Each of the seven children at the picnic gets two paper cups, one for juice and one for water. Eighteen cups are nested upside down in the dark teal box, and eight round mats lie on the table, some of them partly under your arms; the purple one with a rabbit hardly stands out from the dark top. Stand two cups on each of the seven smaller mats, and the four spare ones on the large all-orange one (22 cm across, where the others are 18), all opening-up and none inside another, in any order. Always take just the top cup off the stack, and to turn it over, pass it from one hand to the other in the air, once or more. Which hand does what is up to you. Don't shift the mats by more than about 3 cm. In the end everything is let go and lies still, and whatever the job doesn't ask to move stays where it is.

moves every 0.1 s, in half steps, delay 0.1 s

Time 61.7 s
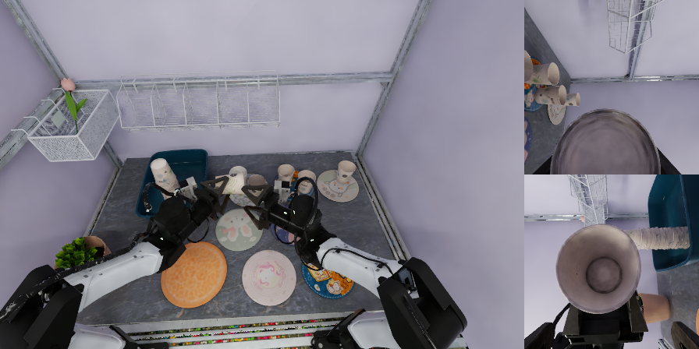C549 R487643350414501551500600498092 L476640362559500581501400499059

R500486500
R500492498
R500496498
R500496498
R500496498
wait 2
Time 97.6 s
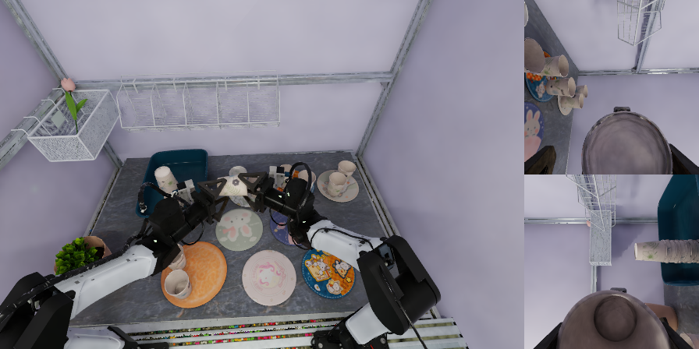C549 R483640361413498549501600505069 L469644359562508578510400503084

R445598441535460440500 L398538497497502568500
R447602441542454430500 L418528502498506576500
R449592443548450428500 L423514508502508580500
R453580442552446427500 L421508512502508582500
R457582440552444427500 L417512512502508584500
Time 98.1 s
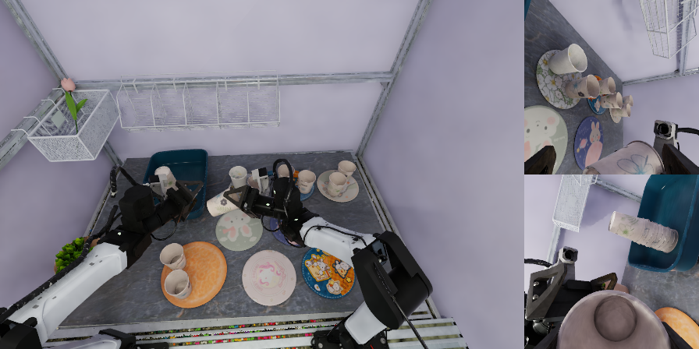C549 R473651353407520530530588536069 L450646361552534578550413504084

R461586440550442424500 L415514514502508584500
R465592438550442422500 L413520518500506586500
R469594438548442420500 L411524523498504588500
R475592439550444418500 L407524525498502588500
R479592445550446418500 L404520529499500590500
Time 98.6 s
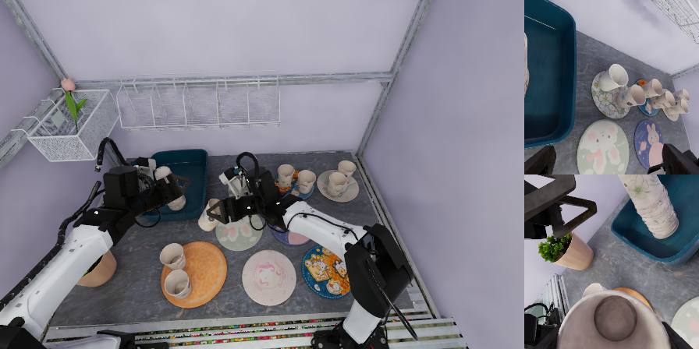C549 R463656347412545513540557572069 L437645364537552577582442499084

R485594447552448417500 L402516533501498590500
R476586455552452425500 L410514541504500582500
R466576460551456433500 L415510550506500576500
R462586456539462446500 L419522558503498558500
R462602450528470453500 L421532564502494544500
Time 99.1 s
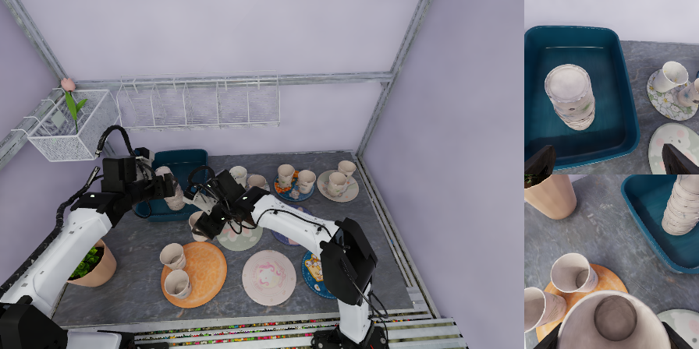C549 R450664340431572511524509597069 L422649371511563577599488496084

R490606457512482463500 L437534557501494528500
R510598468504490470500 L458526548503494518500
R521564483499496480500 L476502537507496512500
R523546489499500484500 L482484529512496509500
R518536491497500488500 L483478525512496507500
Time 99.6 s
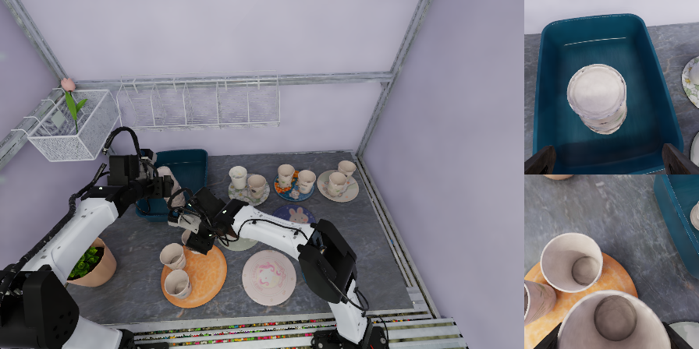C549 R447676335439579510516501599069 L416657376504568573600498496084

R517536489497500488500 L485480523510494507500
R517536489497500488500 L485482521510494505500
R519536487497500488500 L485486521510494505500
R516532491497500488500 L487492517506496504500
R512522493496500492500 L489496511
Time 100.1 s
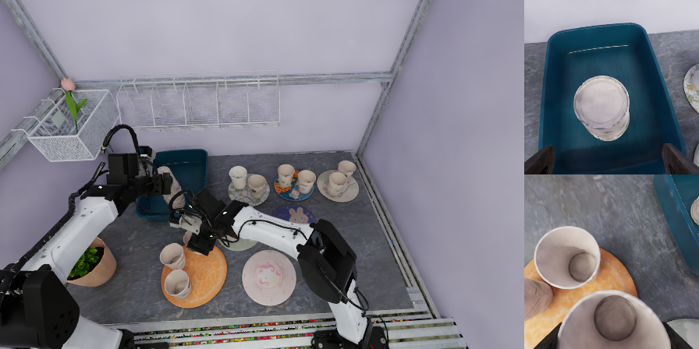C549 R448678335441580510517500599069 L415655378503566575600500497084

R506512494496498494500 L494498508
R504506494 L498498502
R502502496
hold
R498494500
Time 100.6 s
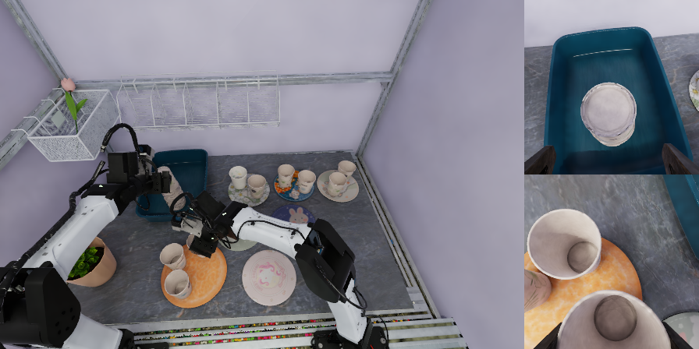C549 R450681334445583508517501599069 L414654379501565576600501498084

R496492500
R494492502
R494492502
R496492500
R498496500
hold
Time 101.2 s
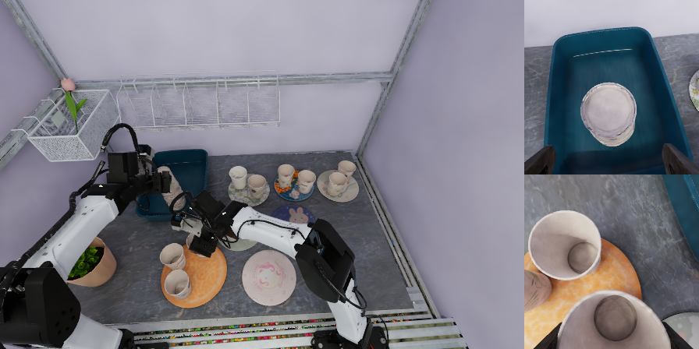C549 R449680334444583509517501599069 L414654379501565576600501498084

hold
R492506500502500504500 L501510522502500498500
R486514501 L502518546504500498500
R484524501 L503534560
R488538495 L503544562502498500500
R492542492 L502534546
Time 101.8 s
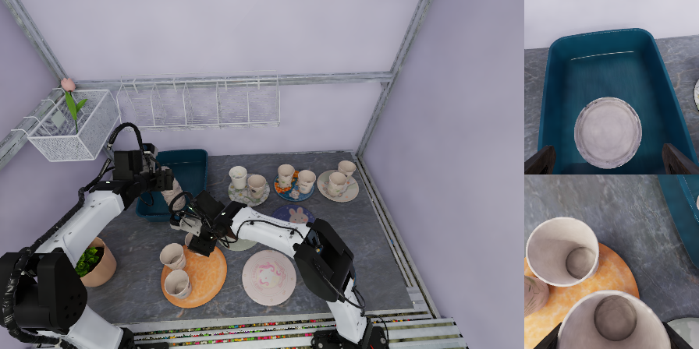C549 R448681335443581510516500599069 L414659385501565576600501498084

R497540490 L502520536502500498500
R496530492498500498500 L503502520504500498466
R498524494 L503494514504500498466
R503522490496502496519 L502494502502500500482
R507522488496502494519 L502496496500500500494
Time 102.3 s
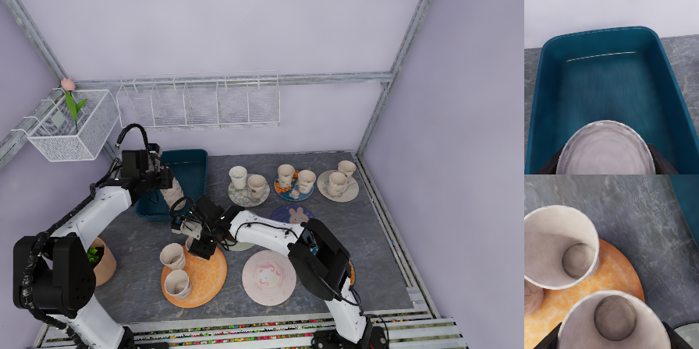C549 R448685335443582509516501599072 L414663390501565576600501498057

R513508483492502492512 L502496492498500500494
R519496479491502490500 L503494490496500500494
R501438486488506503500 L503484488494500500504
R476376497489508521500 L503472486494500500500
R486358509480520541500 L503458484492500500500
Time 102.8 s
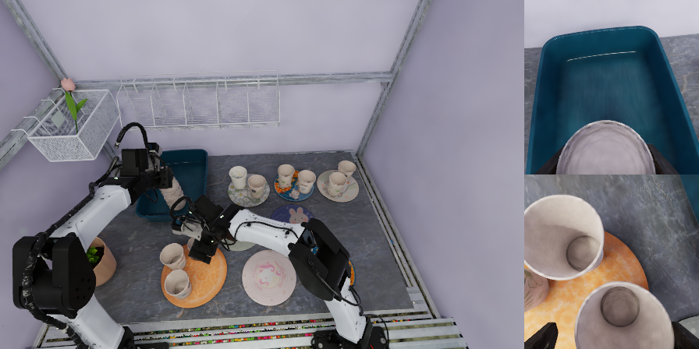C549 R448683333445583506517504599087 L414662390501566575600501498057

R513366515469530549500 L503450480490500499500
R541396514459538550500 L503432478490498497500
R545414522455542554500 L503424476490498495500
R539426518455540556500 L521400485497496484500
R533428516455540560500 L538380494505496472500
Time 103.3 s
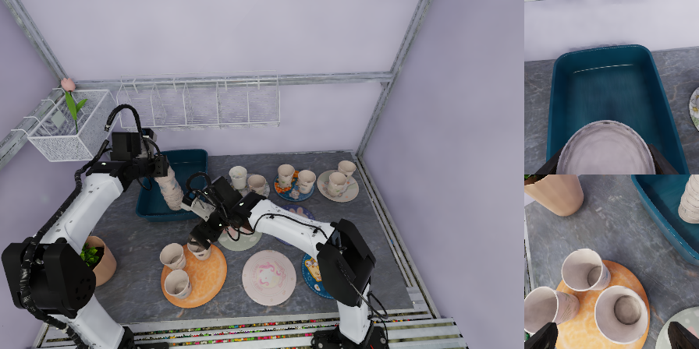C549 R452666337427568505532528591087 L414646391501565576600501499057

R533420518457540562506 L573404484507496448500
R537412522457540564506 L602444469504500430500
R539408526459540564500 L619492452496504414500
R541410526459540564500 L621488446501502404500
R541414524459540562500 L613472446507500398500
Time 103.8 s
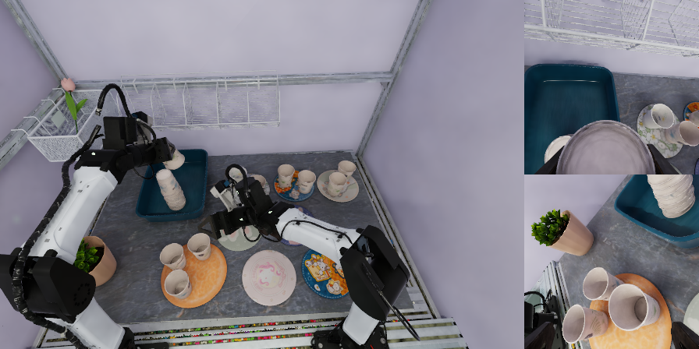C549 R462660341411544511540566563092 L429633387521558579594465501057

R543416522459540562500 L613456452513500397500
R547416522461542562500 L611454454517500395500
R551418525461542564500 L609456453517500393500
R555420527461544562500 L603460451517500393500
R557422531461546562500 L599456449519500393500
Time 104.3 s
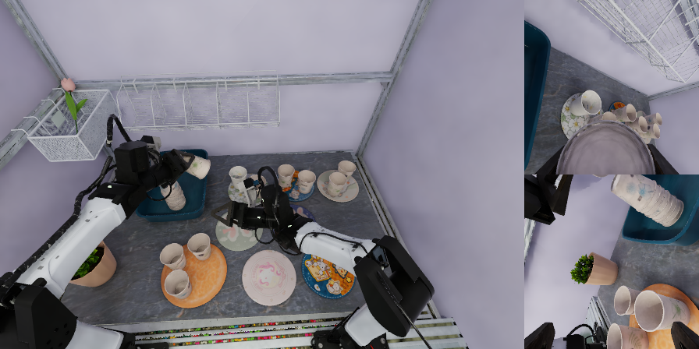C549 R471654343406522525529591531092 L448634378546535582558419502057

R559428529461546558500 L595464447519498397500
R559436525461544556500 L589472446517498401500
R561438523468538546500 L589490444510500418500
R565438521476534541500 L591506445505500436500
R561436523488526531500 L574506456502502456500
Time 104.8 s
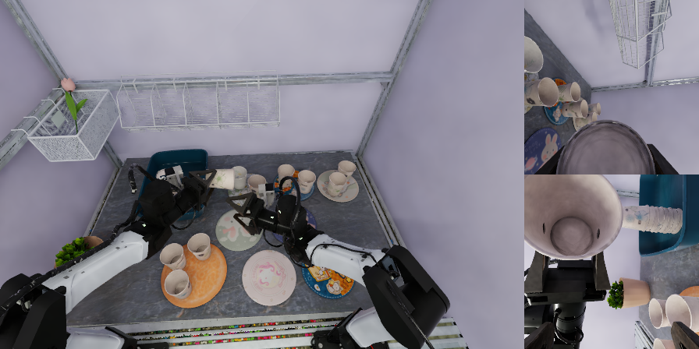C549 R478649346409509541511599503092 L467639367558510581516401500057

R555440521497522524500 L554510467499500472500
R537456516501516516500 L521500483501498482500
R526470507503512510500 L502494492503496488500
R518478503504508508500 L496502496500496492500
R516478503504508506500 L498512494
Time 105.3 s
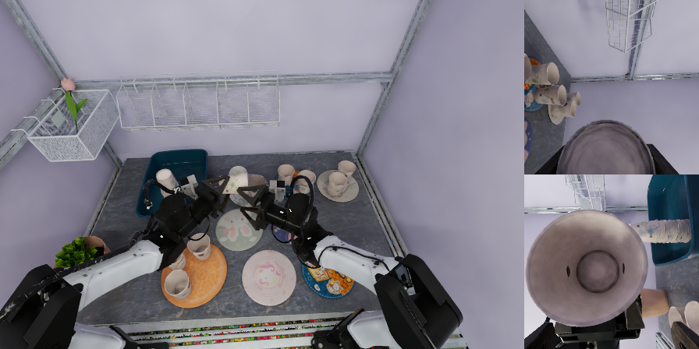C549 R484644349412503548502600498092 L477638363559500581502400498057

R516478503504508506500 L500516494
R516478503506508506500 L500518492
R514482503504508506500 L502516494
R510490503504506504500 L502508496
R506496502
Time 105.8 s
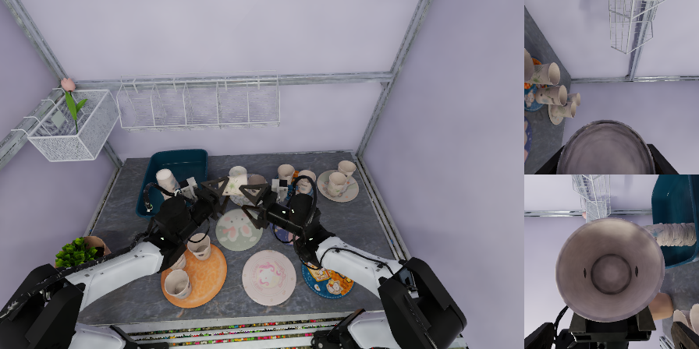C549 R485641349414500550499600499092 L476641362559500581500400500057

hold
hold
hold
hold
hold
